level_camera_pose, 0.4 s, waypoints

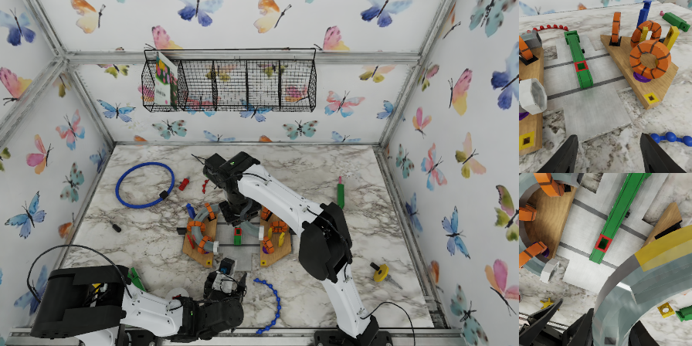R -49 731 415, 1 100 5, 90 -3 44, 29. L -72 825 294, 31 43 85, 94 0 -35, 60. Camera 883, 0 78 63, 100 0 0
R488683354501600505590497544029 L482706323531543585594500465060

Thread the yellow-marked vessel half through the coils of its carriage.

R483696351502600497582500558000 L482706324531543585594500465060
